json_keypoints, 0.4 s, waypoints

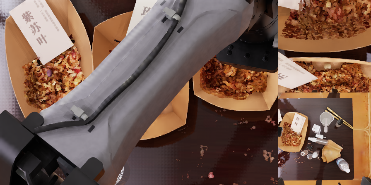R 273 -272 319, 47 1 -88, 1 -100 -1, 92. L 380 -25 61, 3 -1 -100, -98 21 -3, 17. Camera 173 -61 752, 20 25 -95, 5 -97 -25
{"right": {"points": [216.2, -273.0, 424.5, 272.2, -215.6, 319.1, 273.8, -327.6, 318.4]}, "left": {"points": [376.7, -22.8, 181.2, 361.7, -20.7, 60.7, 398.2, -28.4, 61.8]}}

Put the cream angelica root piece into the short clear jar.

{"right": {"points": [216.1, -272.9, 424.6, 272.2, -215.5, 319.2, 273.7, -327.5, 318.6]}, "left": {"points": [375.7, -29.5, 159.9, 356.6, -24.0, 40.1, 393.2, -32.5, 39.8]}}
